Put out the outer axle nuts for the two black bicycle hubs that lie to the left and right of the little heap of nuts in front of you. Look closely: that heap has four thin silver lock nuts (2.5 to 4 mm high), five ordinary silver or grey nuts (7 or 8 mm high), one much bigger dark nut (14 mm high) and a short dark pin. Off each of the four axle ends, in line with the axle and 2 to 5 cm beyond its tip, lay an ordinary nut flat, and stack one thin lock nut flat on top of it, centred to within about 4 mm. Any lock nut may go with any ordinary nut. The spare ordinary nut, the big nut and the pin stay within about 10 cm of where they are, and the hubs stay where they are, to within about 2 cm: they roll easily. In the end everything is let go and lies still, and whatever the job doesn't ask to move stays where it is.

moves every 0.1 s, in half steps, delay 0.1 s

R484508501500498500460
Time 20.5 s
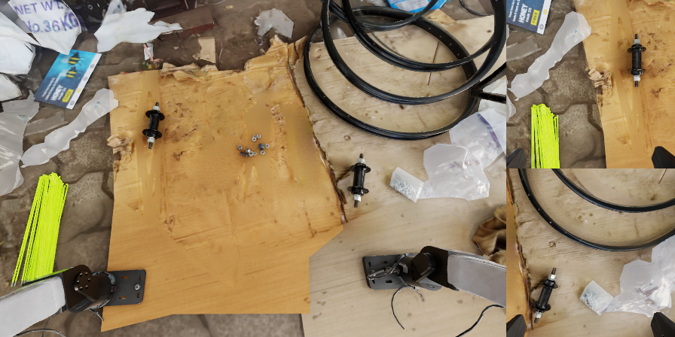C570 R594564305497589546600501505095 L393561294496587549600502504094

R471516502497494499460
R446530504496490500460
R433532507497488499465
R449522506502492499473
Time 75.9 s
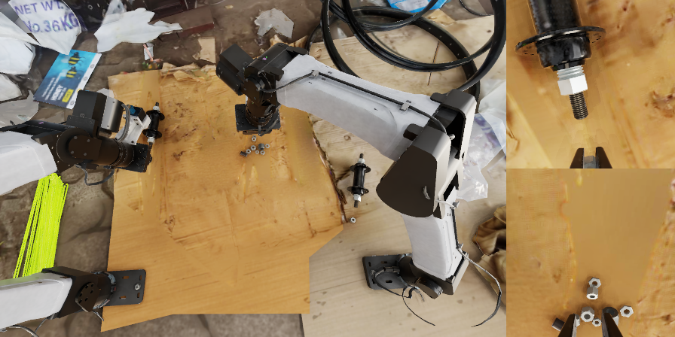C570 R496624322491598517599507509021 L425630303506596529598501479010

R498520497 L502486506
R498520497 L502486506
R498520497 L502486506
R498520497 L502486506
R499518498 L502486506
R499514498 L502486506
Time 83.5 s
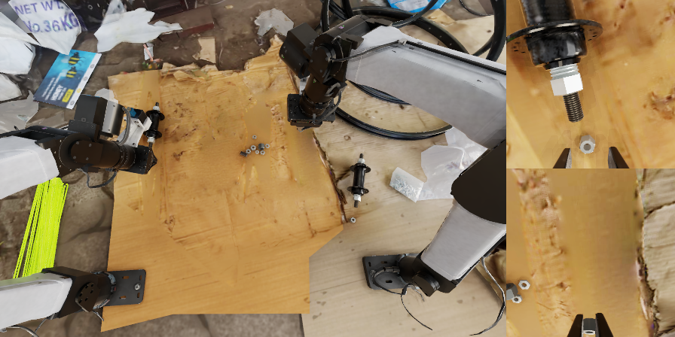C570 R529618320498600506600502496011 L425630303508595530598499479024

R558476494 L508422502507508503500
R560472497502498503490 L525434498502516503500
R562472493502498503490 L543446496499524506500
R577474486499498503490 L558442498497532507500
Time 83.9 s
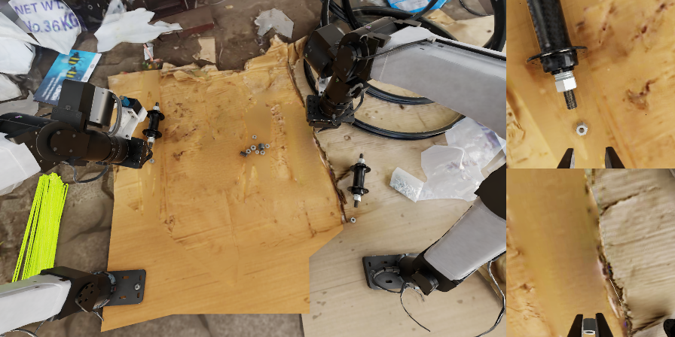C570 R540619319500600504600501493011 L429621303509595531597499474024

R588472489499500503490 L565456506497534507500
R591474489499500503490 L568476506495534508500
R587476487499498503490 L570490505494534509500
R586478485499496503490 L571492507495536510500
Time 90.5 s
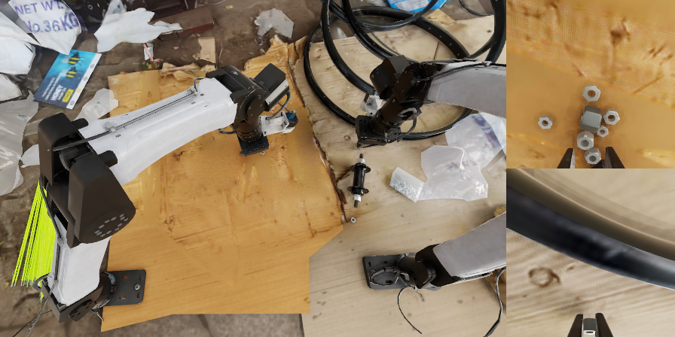C570 R573634315500600498599499489011 L498630313512599511528507404024

R499512506 L498520508
R498512504 L498518508
R499510506 L498514508
R499508506 L498512508
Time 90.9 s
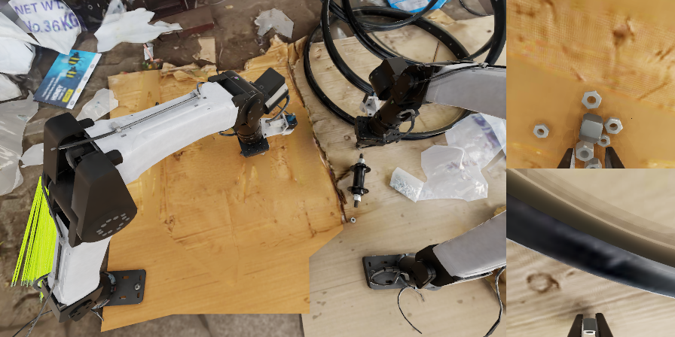C570 R573635315500600498599499489011 L498632313512599511528507404024

R498506504 L497510507
R498506504 L496508505
R499506503 L496506505
R499506503 L497504507
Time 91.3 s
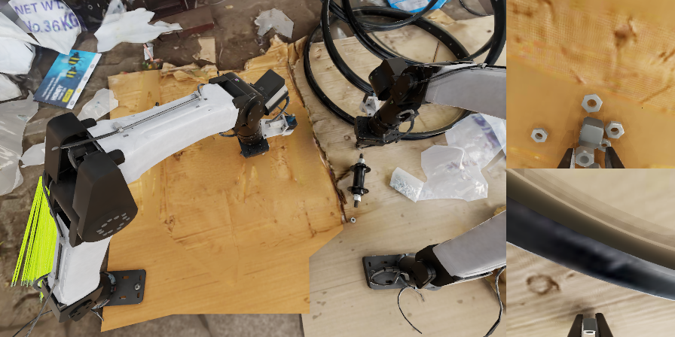C570 R573635316500600498599499489011 L498633313512599511528507404024

R499506503 L497504507
R499506503 L497504507
R499506503 L497504507
R498506501 L497504507
R500506500 L497504507
R500506500 L497504507
R500506500 L498502504
R500506500
R500504500
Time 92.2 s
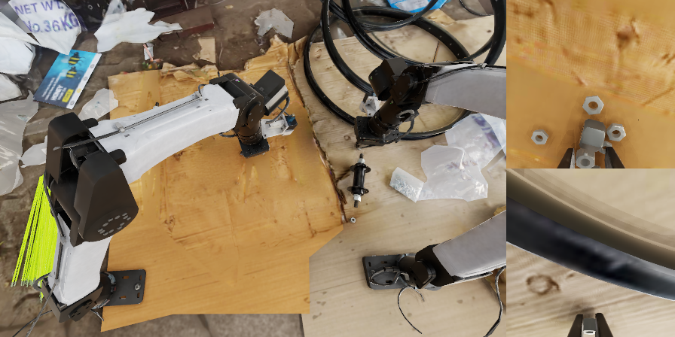C570 R573635316500600498599499489011 L498633313512599512529508405024

R500506500
R500502500 L498500501500498500476
R500498500 L498500501500500500476
R500498500500500500514 L500500500500500500488
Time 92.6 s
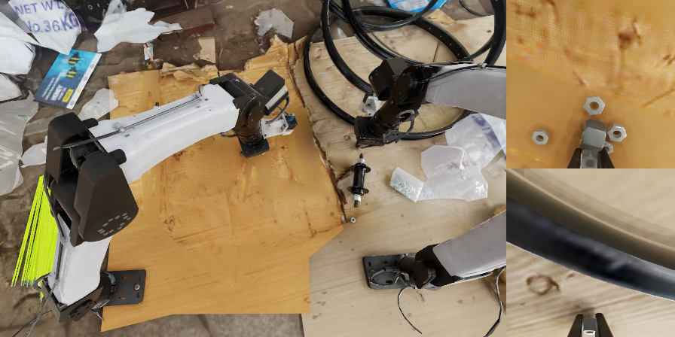C570 R573635316500600498599499489011 L498633314512599512529508405013

R500498500500500500505 L500500500500500500488
L500500500500500500488
R500496500
R498494501
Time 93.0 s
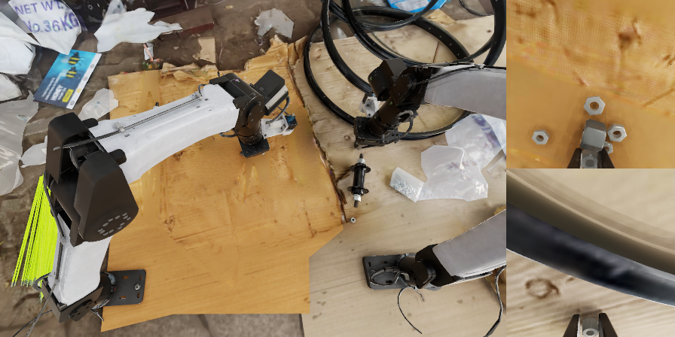C570 R573636316500600498599500489016 L498633314512599512529508405013

R498494501
R498494501
R498494501500500500516
R498494501500500500516
R498494501500500500509
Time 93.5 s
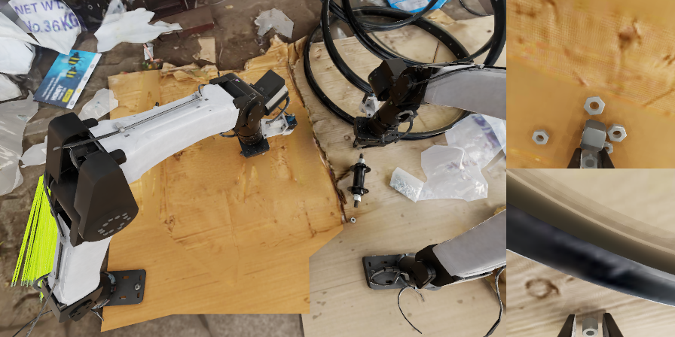C570 R573636316500600498599500489031 L498633314512599512529508405013

R498494501
R498494501
R498494501
R499494503
R499494503
R499494503
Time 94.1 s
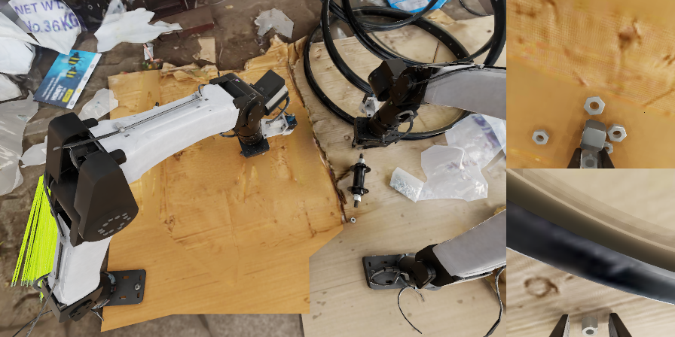C570 R573636315500600498599499489031 L498633314512599512529508405013

R499494506
R499494506
R499494506
R499494506
R499494506
R499494506
R499494506
R499496506
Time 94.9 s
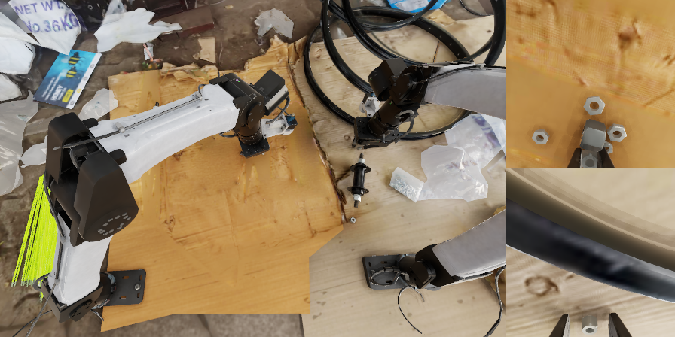C570 R573636316500600498599499489031 L498633314512599512529508405013

hold
hold
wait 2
R500476504503500501500 L501464502502500496490
R501452509506500501500 L502428503506500494490
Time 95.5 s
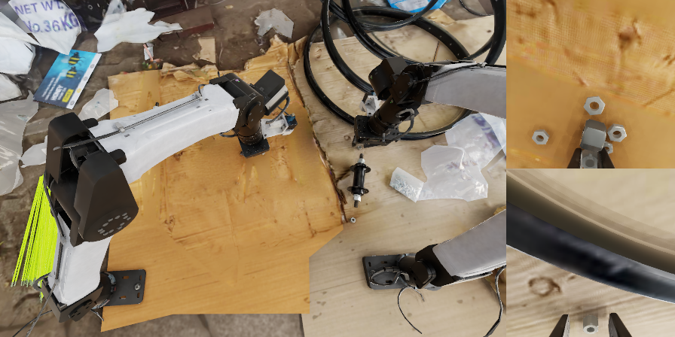C570 R573635316500600498599499489031 L498633314512599512529508405013

R495424515507498500489 L497394507506498494490
R494402516507498500489 L493362512508496490490
R473402517507492500493 L467372526506484491490
R458412515507490500500 L436398534502474492490
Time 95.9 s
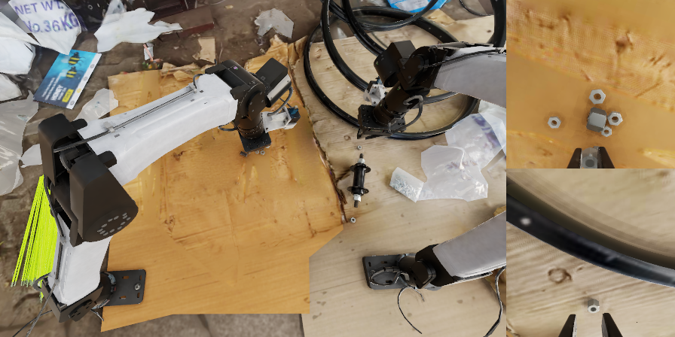C570 R572624321500600502599501489020 L499623315514598513530509405013

R448436505502486499500 L423424535500470496490
R435466499499486498500 L419446540500468496490
R428490499499486498500 L423458540500468493490
R422510500498488497500 L428464539502468492490
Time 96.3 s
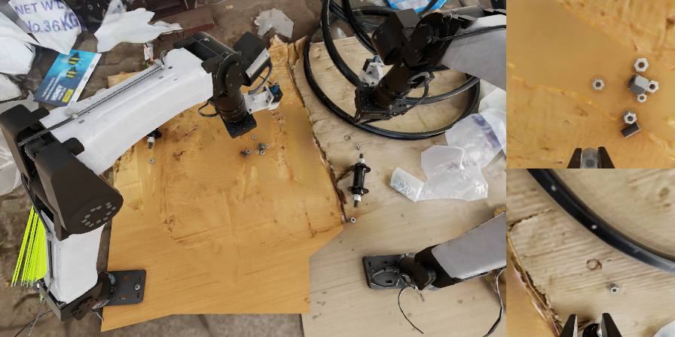C570 R562615324498600506600502498020 L486620322511599513545507411013

R417516501501486497500 L429468541503466491490
R415514505503488498500 L432468546505466490490
R419508507506488498500 L438466544507468488490
R417508511508488497500 L441464545508466490490
